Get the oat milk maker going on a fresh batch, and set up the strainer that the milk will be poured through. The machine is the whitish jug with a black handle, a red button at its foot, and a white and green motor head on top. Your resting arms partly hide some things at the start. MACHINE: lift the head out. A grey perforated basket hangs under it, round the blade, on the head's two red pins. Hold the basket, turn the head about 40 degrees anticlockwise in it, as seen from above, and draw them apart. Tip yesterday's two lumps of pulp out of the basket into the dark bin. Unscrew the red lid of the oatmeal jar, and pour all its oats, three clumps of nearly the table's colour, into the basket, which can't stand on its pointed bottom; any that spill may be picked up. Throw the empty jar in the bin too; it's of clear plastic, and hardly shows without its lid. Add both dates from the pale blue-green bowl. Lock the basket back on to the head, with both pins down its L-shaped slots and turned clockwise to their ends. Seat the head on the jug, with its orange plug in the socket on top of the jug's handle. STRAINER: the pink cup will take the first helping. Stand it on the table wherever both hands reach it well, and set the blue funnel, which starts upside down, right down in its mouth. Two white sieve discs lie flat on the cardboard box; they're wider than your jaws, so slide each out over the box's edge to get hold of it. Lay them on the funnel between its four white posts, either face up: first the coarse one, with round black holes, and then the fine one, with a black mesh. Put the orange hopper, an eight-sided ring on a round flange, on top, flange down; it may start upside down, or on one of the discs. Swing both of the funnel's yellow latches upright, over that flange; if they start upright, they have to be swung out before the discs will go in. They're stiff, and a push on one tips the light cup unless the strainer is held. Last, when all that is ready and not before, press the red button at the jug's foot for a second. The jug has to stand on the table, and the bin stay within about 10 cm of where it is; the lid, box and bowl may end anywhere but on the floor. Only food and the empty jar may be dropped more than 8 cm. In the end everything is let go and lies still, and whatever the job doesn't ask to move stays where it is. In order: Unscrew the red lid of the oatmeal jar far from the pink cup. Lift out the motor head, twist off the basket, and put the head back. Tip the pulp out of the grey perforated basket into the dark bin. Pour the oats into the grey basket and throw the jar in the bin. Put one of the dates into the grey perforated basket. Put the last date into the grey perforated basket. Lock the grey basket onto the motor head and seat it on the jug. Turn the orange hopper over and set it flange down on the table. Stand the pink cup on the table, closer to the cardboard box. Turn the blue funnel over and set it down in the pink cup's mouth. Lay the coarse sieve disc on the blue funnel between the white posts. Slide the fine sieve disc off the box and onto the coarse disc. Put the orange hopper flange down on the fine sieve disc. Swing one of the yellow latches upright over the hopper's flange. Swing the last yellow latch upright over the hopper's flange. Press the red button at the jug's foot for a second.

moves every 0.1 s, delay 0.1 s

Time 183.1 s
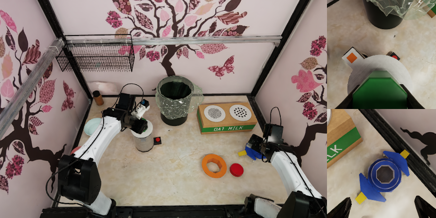C550 R619699357534580549580502440091 L473682375532586540580498439056

hold
hold
hold
hold
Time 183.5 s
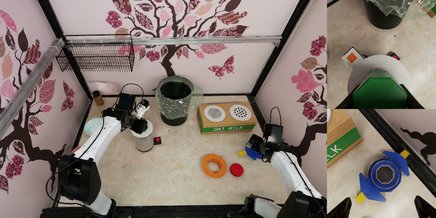C550 R619699357534580549580502440091 L473682375532586540580498439056

hold
hold
hold
hold
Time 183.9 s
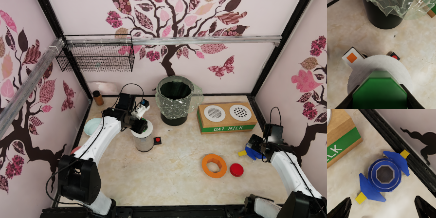C550 R619699357534580549580502440091 L473682375532586540580498439056

hold
hold
hold
hold
hold
